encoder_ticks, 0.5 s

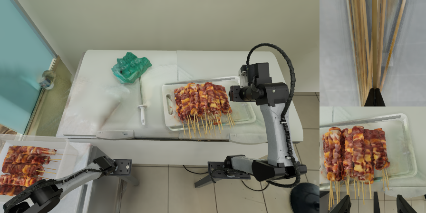R joints 6 74 96 -81 3 5, 275 -288 309, 52 0 -86, 0 -100 0, 59. L joints 139 131 86 -39 8 53, -310 610 -60, 3 17 -99, 100 -7 2, 3. Camera -151 34 973, 47 3 -88, 3 -100 -2
2121,2886,3140,1125,2084,2107,59,3629,3543,3025,1602,2141,2646,3

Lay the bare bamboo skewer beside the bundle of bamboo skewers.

2121,2886,3140,1125,2084,2107,59,3630,3560,3016,1628,2142,2646,0
